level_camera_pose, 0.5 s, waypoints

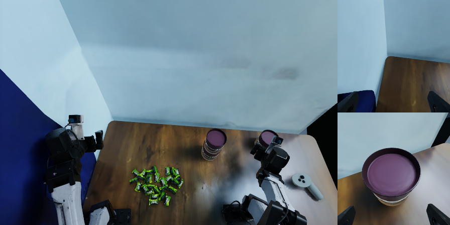R 499 863 381, 41 50 77, 88 0 -47, 95. L -319 658 355, -2 54 84, 100 -3 4, 93. Camera 959, 0 82 57, 100 0 0
R625716345541550577588500453095 L420664339498554584600497504093

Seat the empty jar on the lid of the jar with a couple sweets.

L420663338497553585600500504095
